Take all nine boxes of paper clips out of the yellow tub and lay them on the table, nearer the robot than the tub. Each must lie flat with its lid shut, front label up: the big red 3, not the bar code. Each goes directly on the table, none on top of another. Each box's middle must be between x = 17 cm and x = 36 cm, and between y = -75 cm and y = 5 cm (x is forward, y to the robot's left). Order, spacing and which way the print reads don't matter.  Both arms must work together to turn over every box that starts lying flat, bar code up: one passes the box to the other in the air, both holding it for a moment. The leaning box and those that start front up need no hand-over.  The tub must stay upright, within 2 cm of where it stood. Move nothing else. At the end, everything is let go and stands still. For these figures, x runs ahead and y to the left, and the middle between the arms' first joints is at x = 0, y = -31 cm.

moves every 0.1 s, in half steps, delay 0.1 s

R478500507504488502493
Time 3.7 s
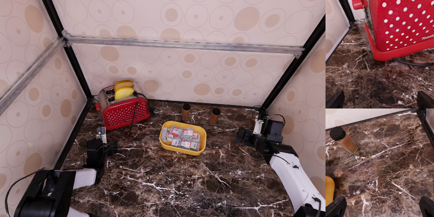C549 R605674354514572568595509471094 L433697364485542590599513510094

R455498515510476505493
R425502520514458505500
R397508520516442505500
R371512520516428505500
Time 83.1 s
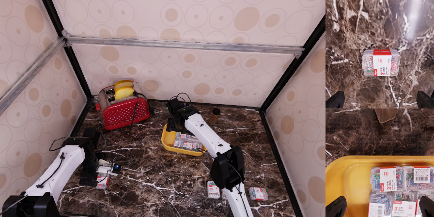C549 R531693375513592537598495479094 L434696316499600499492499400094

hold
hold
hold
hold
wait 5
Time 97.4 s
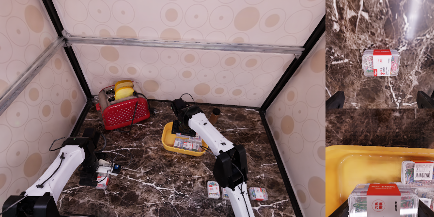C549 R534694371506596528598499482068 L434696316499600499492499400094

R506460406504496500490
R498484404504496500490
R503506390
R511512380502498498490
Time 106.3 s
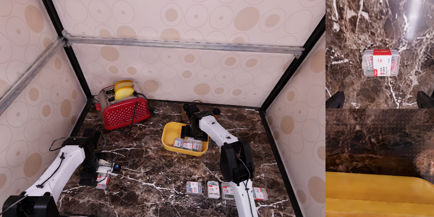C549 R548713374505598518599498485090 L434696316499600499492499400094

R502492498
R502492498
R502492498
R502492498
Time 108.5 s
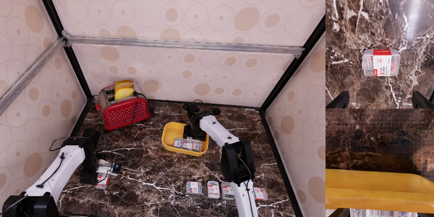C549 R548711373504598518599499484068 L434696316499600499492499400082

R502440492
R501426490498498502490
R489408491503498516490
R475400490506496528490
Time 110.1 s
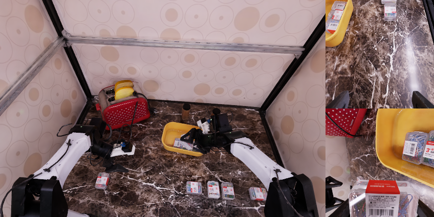C549 R533678346427563528563577490068 L474678325575566496492502400082

R429420452527490584490 L637442520494506407500
R427414450529490584490 L627452518493506413500
R433410452531492578490 L611450527499500422500
R443402454532494574490 L602438534504498426500
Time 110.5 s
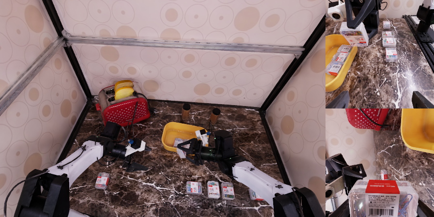C549 R525676335411534531533594491068 L493676325594534492492499400082

R452418461522494561490 L590442529500498436500
R460440466513492547490 L585456517489500443500
R473458482510494531490 L570462504491502453500
R484474493509496519490 L552458497494502460500
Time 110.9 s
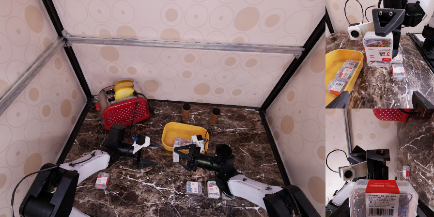C549 R519670329405509531508600495068 L502675330598517495495497400082

R490482499509498511490 L534454494500502468500
R492490502508498506490 L520450495506502474500
R492500500506498504490 L508454500511500481500
R492502500506496502490 L502464502511500487500
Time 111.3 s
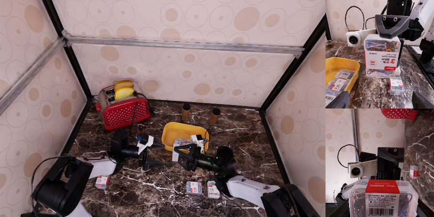C549 R519667328405504530503600496068 L508673329600505494494492401082

R492502500506498502490 L500480500508500492500
R494500500 L500490500506500496500
R496496500 L500494500506500496500
L500496500506500496500
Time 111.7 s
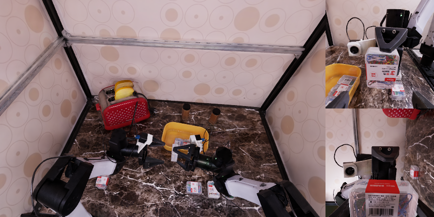C549 R518667328404502530502600498068 L508670330600502494494494400082

hold
hold
hold
hold
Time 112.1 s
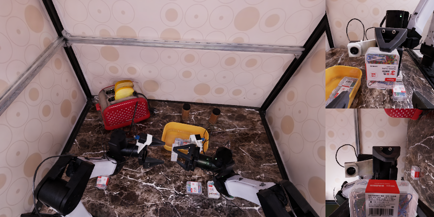C549 R517667328404501530501600499068 L508669330600501494494496400082

hold
hold
L516496501
L530490504502500502500
L540488504
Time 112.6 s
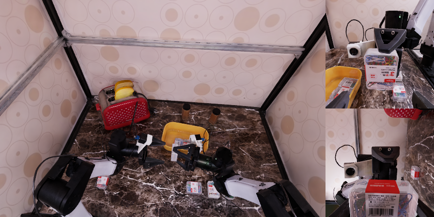C549 R517667328404501530501600499068 L509669329600501493493497400082

L543486513
L539492514502494502500
L539496514502494502500
L537498510502494502500
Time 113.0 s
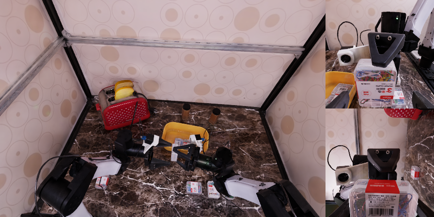C549 R517667328404501530501600499068 L515668327600501490490497401082

L536496508502494502500
L523494509504492500500
L513494513504492500500
L507494516504492500500
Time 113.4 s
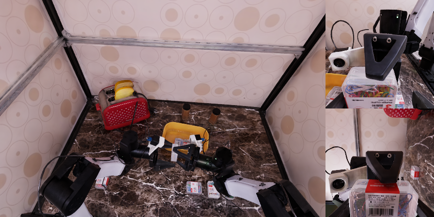C549 R517667328404502530501600499068 L519668326599502490490496401082

L505494516504494500500
L505494514504496500500
L505494512
L505494510
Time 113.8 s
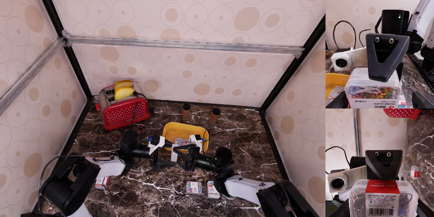C549 R517667328404502530501600499068 L520668327600502491492497400082

L504498508
L502500504
hold
hold
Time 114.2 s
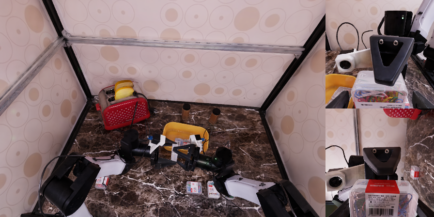C549 R517667328404502530501600499068 L520668328600502493493498400082

hold
hold
L500498500500500500460
L500498500500500500460
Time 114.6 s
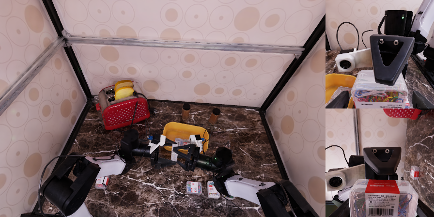C549 R517667328404502530501600499068 L520668328600503493493498400072

L500498500500500500460
L500500500500500500460
L500498500500500500460
L500498500500500500460
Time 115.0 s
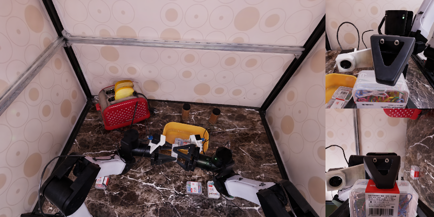C549 R517667328404502529501600499068 L520668329600503493493498400049

hold
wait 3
R500500500500500500525
R500500500500500500525
R500500500500500500522
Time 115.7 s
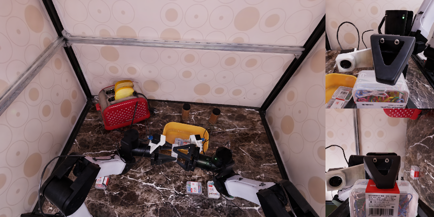C549 R517667328404502529501600499080 L520668329600503493493497400048

hold
L500496498
L500496498
R512498493500498500500 L500496498
R523500487500496500500 L500496498
R535506480494494498500 L480506497494502502490
